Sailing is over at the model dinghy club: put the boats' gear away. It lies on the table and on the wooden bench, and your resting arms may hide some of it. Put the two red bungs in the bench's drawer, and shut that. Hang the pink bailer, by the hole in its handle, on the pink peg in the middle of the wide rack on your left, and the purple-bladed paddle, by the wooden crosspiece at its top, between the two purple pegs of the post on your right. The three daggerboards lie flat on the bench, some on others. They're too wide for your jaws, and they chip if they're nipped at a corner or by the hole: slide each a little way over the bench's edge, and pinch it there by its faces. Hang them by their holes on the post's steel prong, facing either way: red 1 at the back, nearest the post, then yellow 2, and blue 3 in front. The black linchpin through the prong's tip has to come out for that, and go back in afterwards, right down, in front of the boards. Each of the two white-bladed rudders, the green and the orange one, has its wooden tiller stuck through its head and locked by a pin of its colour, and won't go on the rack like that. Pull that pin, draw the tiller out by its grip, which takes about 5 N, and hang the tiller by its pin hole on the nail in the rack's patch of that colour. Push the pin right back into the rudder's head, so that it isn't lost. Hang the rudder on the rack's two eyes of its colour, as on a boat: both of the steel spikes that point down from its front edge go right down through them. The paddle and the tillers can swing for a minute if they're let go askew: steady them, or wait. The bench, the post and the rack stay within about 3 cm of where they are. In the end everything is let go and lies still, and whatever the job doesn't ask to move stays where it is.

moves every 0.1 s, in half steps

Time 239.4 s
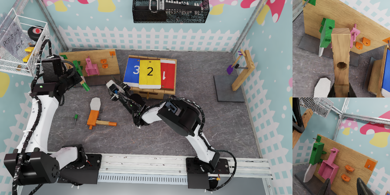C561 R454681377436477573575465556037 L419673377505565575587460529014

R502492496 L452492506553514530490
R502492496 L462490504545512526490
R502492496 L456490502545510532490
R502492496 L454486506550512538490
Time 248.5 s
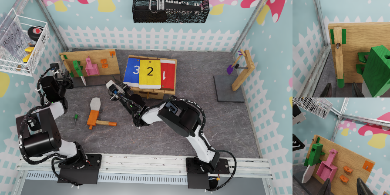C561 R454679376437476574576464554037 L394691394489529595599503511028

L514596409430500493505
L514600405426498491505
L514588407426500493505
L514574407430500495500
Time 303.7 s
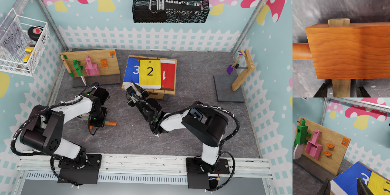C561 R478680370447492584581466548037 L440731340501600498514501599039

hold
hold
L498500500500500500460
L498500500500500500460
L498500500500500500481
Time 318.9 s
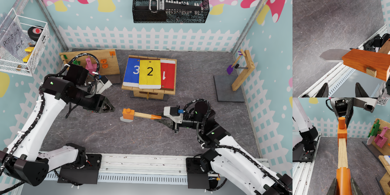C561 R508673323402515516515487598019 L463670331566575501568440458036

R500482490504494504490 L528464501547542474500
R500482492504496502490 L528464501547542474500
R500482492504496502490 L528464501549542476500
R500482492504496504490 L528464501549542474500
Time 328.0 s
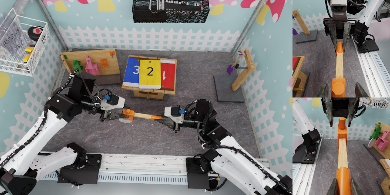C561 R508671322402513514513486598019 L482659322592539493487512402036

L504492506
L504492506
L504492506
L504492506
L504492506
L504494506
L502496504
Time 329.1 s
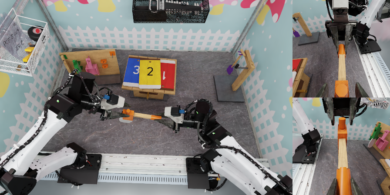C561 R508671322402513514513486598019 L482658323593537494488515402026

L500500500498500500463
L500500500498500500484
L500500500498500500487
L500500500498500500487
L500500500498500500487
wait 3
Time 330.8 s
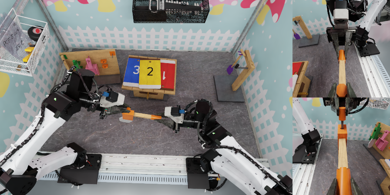C561 R508671322402513515513486598019 L483653323593536493487514402014

L502466494
L502464496
L502462496
L502462494
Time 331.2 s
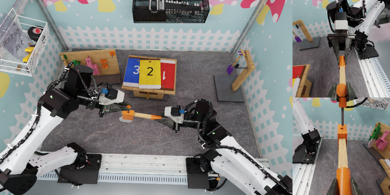C561 R508671322402513515513486598019 L484647322593536493487514402014

L502472494
L500482496
L498492500
hold
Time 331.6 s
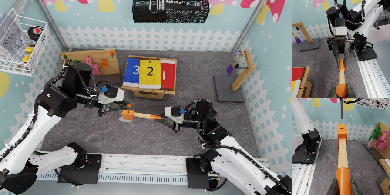C561 R508671322402513515513486598019 L484644321593536492487514402014

hold
hold
hold
hold
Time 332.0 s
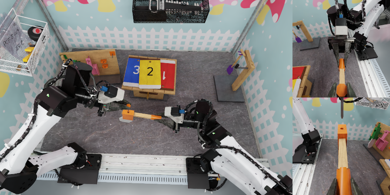C561 R508671322402513515513486598019 L484643321593537493487514402014

hold
hold
hold
hold
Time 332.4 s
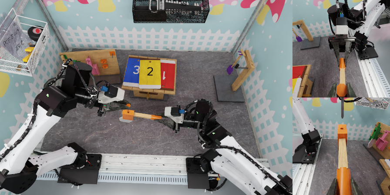C561 R508671322402513515513486598019 L484644321592538494488514402014

hold
L494496504500498504490
L488496509498494508490
L471492523497486518487
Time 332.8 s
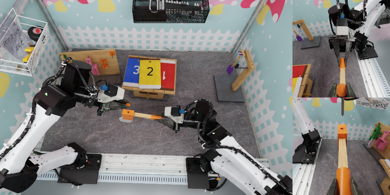C561 R508671322402513515513486598019 L483642322592539495489513401013

L457494534493478528487
L442494547490472537487
L432502545486472545490
L430530537480474549490
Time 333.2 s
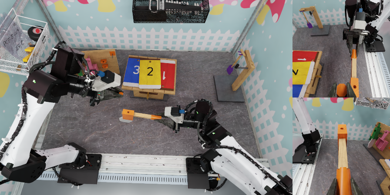C561 R508671322402513515513486598019 L476636330585552507502511401013

L427556529476476551490
L437588515476482549490
L444600511478486545490
L452602506484488539490
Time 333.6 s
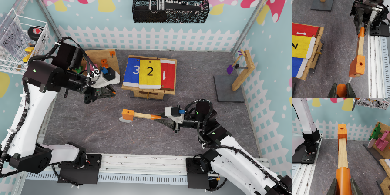C561 R508671322402513515513486598019 L469646334571570509510502401013

L456606510486488537490
L458604512490488535490
L461598514493490532490
L470570511499492524490
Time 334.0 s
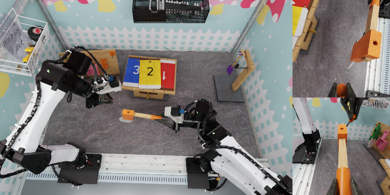C561 R508671322402513515513486598019 L463661335557582505516495401013

L473568513499492522490
L473574515499492524490
L469588515497492526490
L475572513497492522490
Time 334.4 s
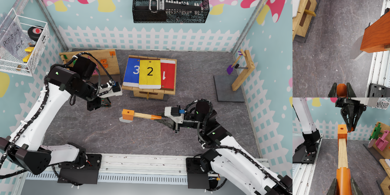C561 R508671322402513515513486598019 L459672337546589505519495402013

L475572513499494522490
L475576515499494524490
L471594513495494528490
L474576511495494524490
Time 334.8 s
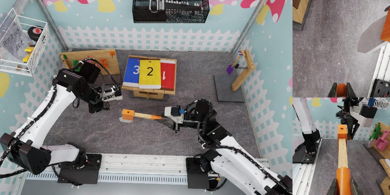C561 R508671322402513515513486598019 L456683338535594504522496403013

L475578513495494524490
L475582513495494526490
L470596511493494530490
L474580509495494526490
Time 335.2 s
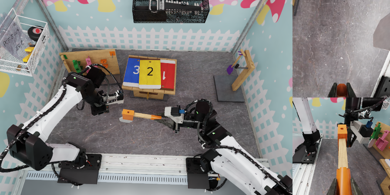C561 R508671322402513515513486598019 L453695340523597502525496403013

L472578511497494526490
L470580511497496528490
L466596510495496530490
L470580507495496526490
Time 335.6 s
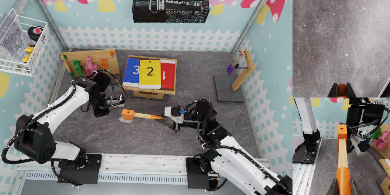C561 R508671322402513515513486598019 L449706342510600501527498404013

L470578507497496526490
L472574509499498524490
L472582503495498524490
L476564499495498520490
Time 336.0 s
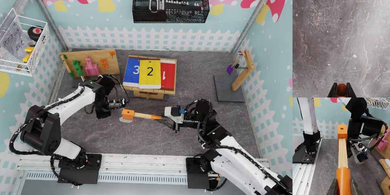C561 R508671322402513515513486598019 L447717344499600500527500404013

L480552499497498514490
L484546497498498510490
L484548491496498510490
L483544487494498510490
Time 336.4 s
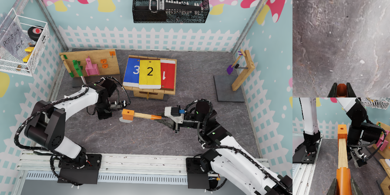C561 R508671322402513515513486598019 L446722345496600501528502404013

L485538489496500508490
L487534487496500506490
L487534485494500506490
L487534483494500506490
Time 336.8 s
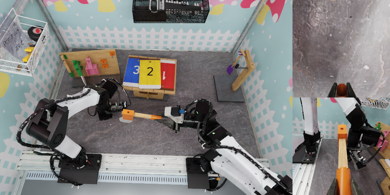C561 R508671322402513515513486598019 L446725346495600502528503404013

L487528483494500506490
L487526481494500504490
L487526483492498504490
L487524481492498504490
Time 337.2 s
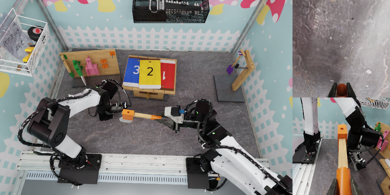C561 R508671322402513515513486598019 L446727346495600503528504404013

L487522479492498506490
L485518479492498504490
L485516479492500504490
L485516479492500506490
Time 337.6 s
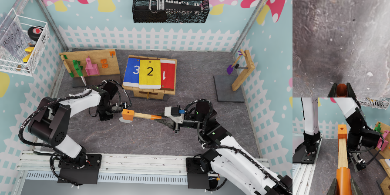C561 R508671322402513515513486598019 L446728346495600503528504404013

L485514479492500506490
L485514477490500506490
L485514477490500506490
L485514477490500506490
L485514477490500506490
L485514477492500506490
L485514479492500504490
L489508482494500504490
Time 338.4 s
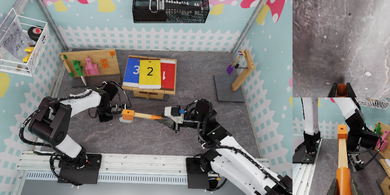C561 R508671322402513515513486598019 L445729345494600501528503404013

L492504490
L494504490
L494504490
L494504490
L494504490
L494504490
L494504490
L494504492
L496502494
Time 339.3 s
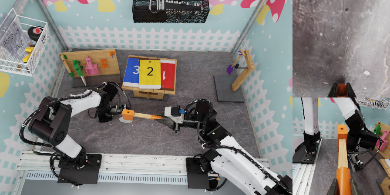C561 R508671322402513515513486598019 L445730344493600500528502404013

L498500496
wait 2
L500500500500500500516
L500500500500500500516
L500500500500500500514
